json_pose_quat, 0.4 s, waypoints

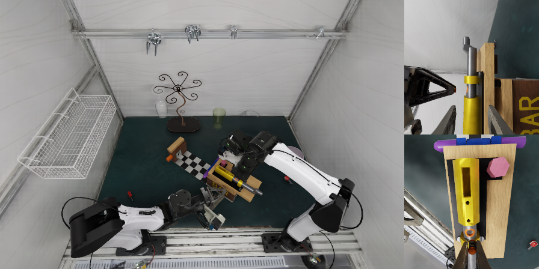R 217 -100 215, 10 9 -99, 77 -64 2, 9. L 149 -30 174, 36 -93 -9, -10 6 -99, 37. Camera -135 66 887, 64 -2 -76, -2 -100 1
{"right": {"position": [0.217, -0.100, 0.215], "rotation": [0.019, -0.902, -0.427, -0.064], "gripper": 0.009}, "left": {"position": [0.149, -0.030, 0.174], "rotation": [0.097, -0.162, 0.721, -0.667], "gripper": 0.037}}

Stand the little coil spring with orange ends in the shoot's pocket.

{"right": {"position": [0.213, -0.098, 0.211], "rotation": [0.021, -0.898, -0.436, -0.060], "gripper": 0.005}, "left": {"position": [0.149, -0.029, 0.174], "rotation": [0.100, -0.162, 0.723, -0.664]}}
